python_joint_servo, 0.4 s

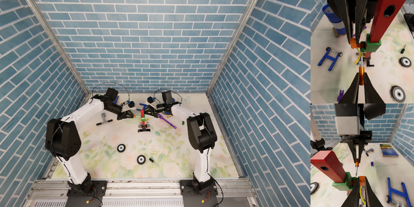R joints 20 119 86 -13 -67 -43, 401 7 167, -6 96 -27, 100 6 -2, 11. L joints -14 111 91 -53 43 65, 379 86 151, 4 -72 -69, -100 -6 1, 11. Camera -53 -58 801, 64 -1 -77, -1 -100 1
right.servo_j([0.352, 2.070, 1.498, -0.219, -1.173, -0.744])
right.gripper.move(0.011)
left.servo_j([-0.252, 1.933, 1.585, -0.921, 0.755, 1.133])
left.gripper.move(0.011)

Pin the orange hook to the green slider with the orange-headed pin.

right.servo_j([0.352, 2.070, 1.498, -0.221, -1.174, -0.744])
right.gripper.move(0.000)
left.servo_j([-0.255, 1.921, 1.567, -0.908, 0.754, 1.126])
left.gripper.move(0.000)
